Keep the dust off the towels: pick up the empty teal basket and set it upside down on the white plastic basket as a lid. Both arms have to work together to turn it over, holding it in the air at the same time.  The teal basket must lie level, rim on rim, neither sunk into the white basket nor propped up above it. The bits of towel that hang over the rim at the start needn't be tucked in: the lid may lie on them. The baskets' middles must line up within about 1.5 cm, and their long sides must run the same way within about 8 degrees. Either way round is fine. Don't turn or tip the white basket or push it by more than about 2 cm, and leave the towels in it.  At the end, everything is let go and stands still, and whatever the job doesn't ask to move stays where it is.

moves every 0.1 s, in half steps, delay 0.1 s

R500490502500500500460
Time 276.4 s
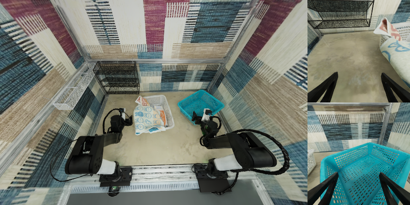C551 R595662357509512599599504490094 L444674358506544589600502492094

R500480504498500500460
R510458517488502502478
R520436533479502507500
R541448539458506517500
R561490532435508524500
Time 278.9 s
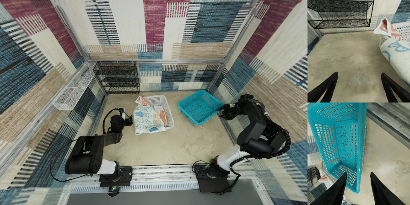C551 R629662354476588542550548428054 L444674358506544589600502492094

R487506490495500507500
R491504493495500505500
R495504495
R496504498
R500502500
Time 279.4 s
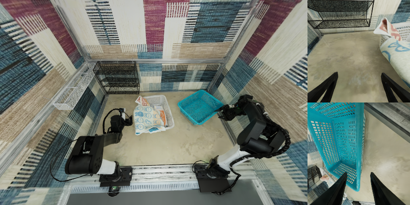C551 R627663353473588539548547426054 L444674358506544589600502492094

R500500500
hold
R498506504
R495514507
R490530515
R485548522
R482558528
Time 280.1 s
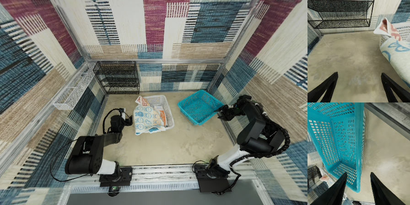C551 R626665353473588539548547426054 L444674358506544589600502492094

R484560532
R492546529
R499534526505502495500
R506518519505502495500
R506510513505502495500
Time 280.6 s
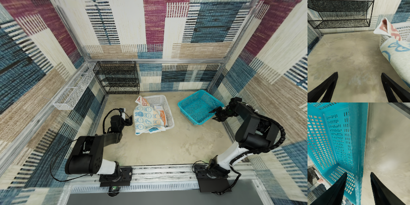C551 R622674357471588538548547426054 L444674358506544589600502492094

R505506507503500494500
R503506504
R504506502
R504506502
R504506500
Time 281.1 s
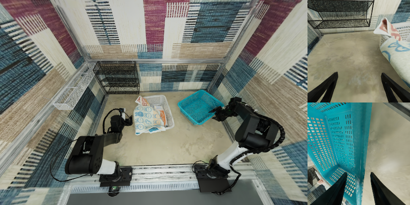C551 R622675358471588539548548427054 L444674358506544589600502492094

R504504500
hold
hold
hold
hold
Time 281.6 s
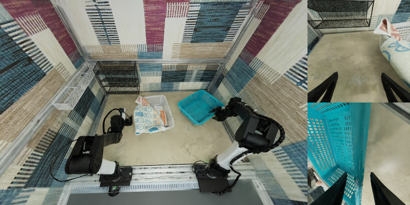C551 R623675358473588539548547426054 L444674358506544589600502492094

hold
R498500500500500500460
R498500500500500500460
R498500500500500500464
R500500500500500500485
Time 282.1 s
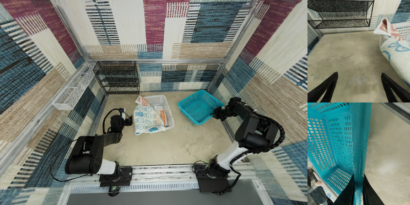C551 R623675358473588539549547427014 L444674358506544589600502492094

R500500498500500500488
R500500498500500500488
R500500498500500500488
R500492498 L499500508494498497460
R500484498 L498500516490498497460
R500458498 L495486540477494491479
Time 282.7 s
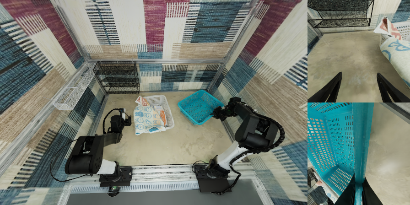C551 R623675358473588539549548427012 L444675358506546589600502492065

R500432498 L494472562467492486500
R495392495 L502436569452490478500
R489358495 L509420556435488470500
R473328493510494501490 L524406517428490467500
R458306485514490500490 L541408479426494465500
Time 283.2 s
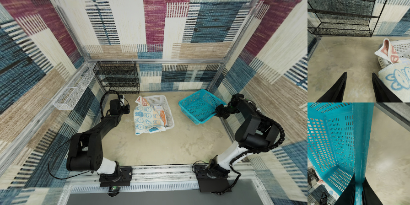C551 R623666357474590534549543424012 L444657375507557582600492498054

R428304477516480498490 L558422435428498465500
R407316470516470498490 L571430414430502465500
R381342469517458496490 L587430400438508466500
R366362473519448496490 L592422394445512469500
R358388478521442495490 L599424385451516470500
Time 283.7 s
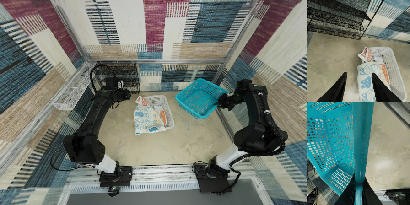C551 R610637356473589536562545435012 L454629372519574564596473503054

R359402485525438493490 L603424382457520471500
R362416489529438494490 L612438379461526471500
R366424491533438494490 L618450380463530471500
R368430494535438494490 L610470395467532476500
R368434496537438496490 L600484410470532480500
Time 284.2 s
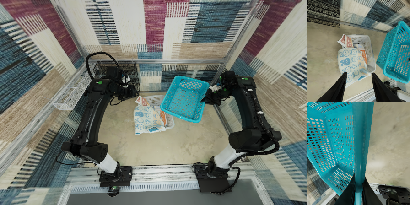C551 R582627354464589529584544469012 L475610354540577549590458493054

R374438494536440498490 L573498434478524485500
R380444495536444500490 L553504450481518490500
R399454500532454502490 L530504469487510492500
R413458505530460506490 L517502480491506495500
R438460512527472507490 L512500485493504495500
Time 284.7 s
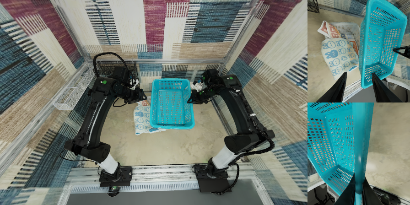C551 R559622350458587524591542508012 L486609345551578537586451486054

R454460514525480509490 L510500487495504495500
R470460516523488509490 L510500487495504495500
R478460515521494511490 L509500489494504497500
R484460516519496510490 L507500491494504497500
R486460516517496512490 L505500493
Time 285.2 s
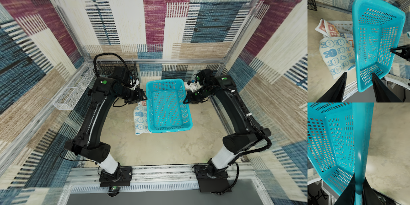C551 R553622350457587524590540519012 L487609344552578535585450486054

R484460514517496512490 L502500496
R484460512517496512490
R484464512515498512490
R487470506511498511490
R490478501507498509490
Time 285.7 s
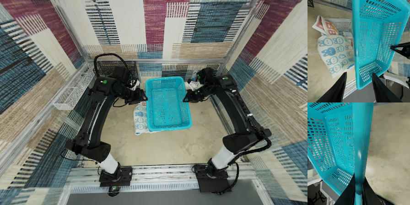C551 R552620352455585528589541521012 L488609343553578533585448486054

R494484497503498506490
R499488496
R501490494
R503496494
R505500495
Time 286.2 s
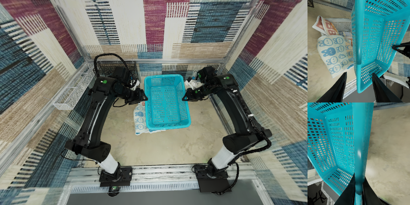C551 R551618352451582529587543523012 L488609343553578533585448486054

R505500495
R502502496
R502504496
R502506498
R502506498
R502506498
R502506498
R502504498
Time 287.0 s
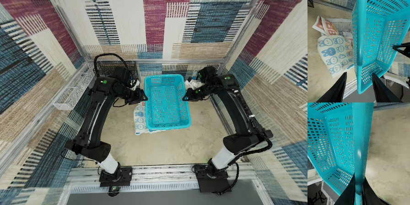C551 R551617352451582529587543524012 L488609344553578533585448486054

R500504498
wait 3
L505506507501498504500
L511514509501496506500
L522530519501494512500
L533544528502492514500
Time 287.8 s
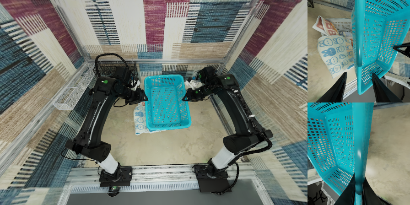C551 R551618351451583529587543523012 L489609344552579533585450485054

L529550530501490512500
L518550530499490508500
L507530525501490504500
L502514518502492502500
L501508512502494500500
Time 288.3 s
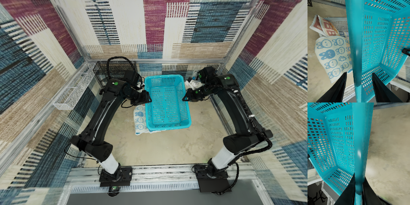C551 R551618351451583529587543523012 L493616347547582534588455487054

L501508508
L501508506
L501510504
L500510502
L500506500
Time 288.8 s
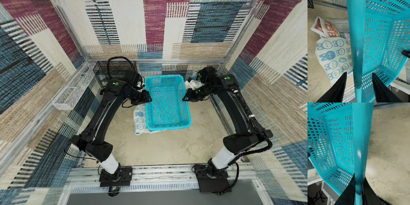C551 R551618351451583529587543523012 L493616348547581535588455488054

hold
L500496500
L500496498
L500496498
L500496498
L500496498
L498496498
L498496498
L498496498
L500496498
L500496498
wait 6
L498496498500500500460
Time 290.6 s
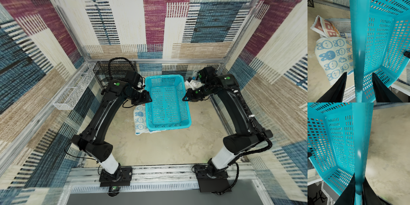C551 R551618351452583529587543523012 L493617348546582535589455489054

L498496498500500500460
L498498498500500500464
L498500498500500502484
L500502498500500500488
L500502498500500500488
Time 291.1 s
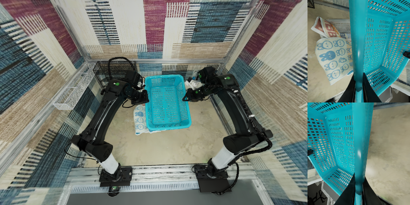C551 R551618351452583529587543523012 L493617348546581536589455488012

L500502498500500500488
R498498502504500500490 L498500500504500500490
R498496502510502499490 L496498500508500501490
R494488503522502501490 L492490503522502503490
R489478507536504500490 L487482506536502502490
R482462512556504501490 L482468516556504503490
R479450520570506501490 L479456526570506503490
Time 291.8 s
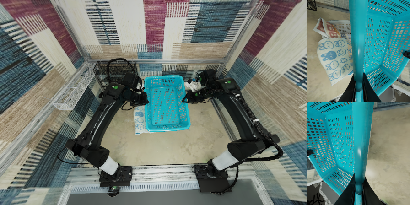C551 R550618349451580534587542526012 L492617346545579541589457485012

R478440528582506502490 L477444536582506504490
R477430536590508503490 L478436544590506503490
R477424541595506502490 L480430546594508504490
R475418541598508502490 L478422546596508504490
R475408539600508502490 L478412544600508504490
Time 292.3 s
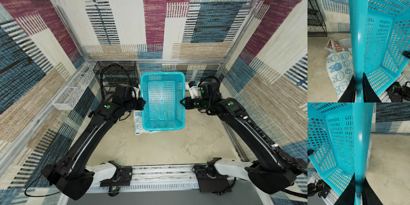C551 R545615347451560564587532537012 L488614345546559567589468467012

R474402535602508503490 L477404539602508505490
R474394531604506503490 L477398536604508505490
R473390523606506503490 L478392530604508505490
R474388515607508501490 L479390522604508505490
R475384505607508501490 L480388514606510503490
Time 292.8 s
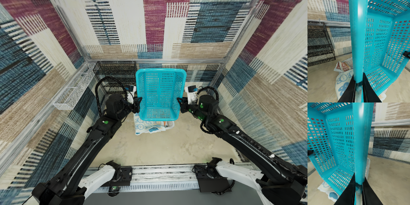C551 R540609350452522585588514546012 L483607349547523585588490454012

R474382497607508501490 L479384505606510503490
R473382491609508501490 L478384497606510503490
R470388484607506501490 L477388489604508503490
R472396478602508503490 L480396483602508503490
R477408471593508501490 L483408478592508503490
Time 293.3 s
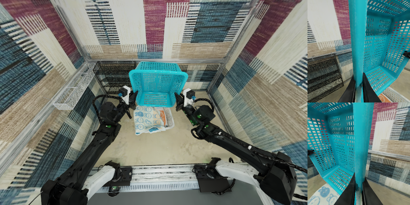C551 R536598352456475586590492544012 L478595352551480584586517452012

R478418467583506500490 L485418472582506502490
R482432464566504500490 L490432469566506502490
R486448466552502500490 L494450469552504502490
R487464472536500498490 L495468475534502500490
R486478480522500499490 L496482481522502501490
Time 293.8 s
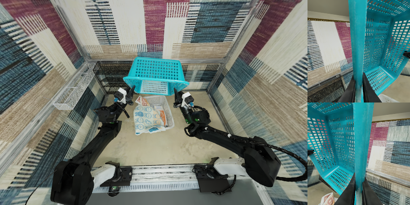C551 R534588350459445573591478535012 L476584350554452569584535458012

R486488486514498498490 L495494489512500499490
R487496492508498497490 L495500495508500499490
R486500496506498499490 L496506500
R486502498 L496508501
R488502499 L496508503
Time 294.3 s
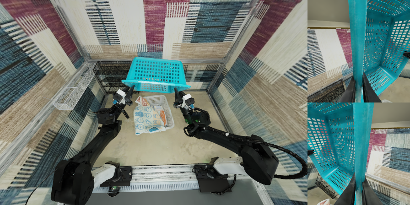C551 R533586348459439568591476533012 L476581348555447565584538461012

R490500499 L498506504
R492498497 L500504504
R492498499 L500504504
R492500499 L500504504
R494500501 L500504504
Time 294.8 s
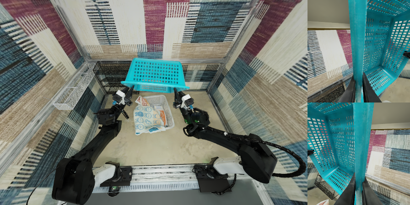C551 R533586347459438568591475532012 L475582348554446564584538461012

R494502501 L499506506
R496502501 L499506506
R496502501 L499506506
R496502501 L499506506
R496502500498498500524 L499504506
R496504500498498500524 L499504506
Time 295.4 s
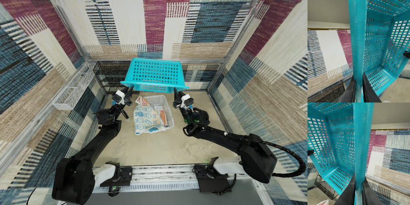C551 R532586347459439567591475532014 L475582348554446564584538461012

R498504502498498500519 L500504504
R516508516496506501500 L499492496
R516508514496506500500 L499488492
R514508514496506501500 L499486492506500501490
R518514504496506501500 L499486490506500499490
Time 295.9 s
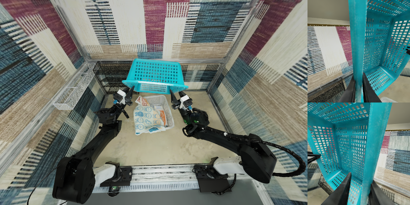C551 R530585346456438565590473536035 L475584350555449566584538460012

R521520496496506501500 L499484490506500499490
R531536476494500501500 L497484490506502499490
R544546457494496501500 L497484490
R548536456476466497500 L497484490504502497490
R545514463460438497500 L497484490504500497490
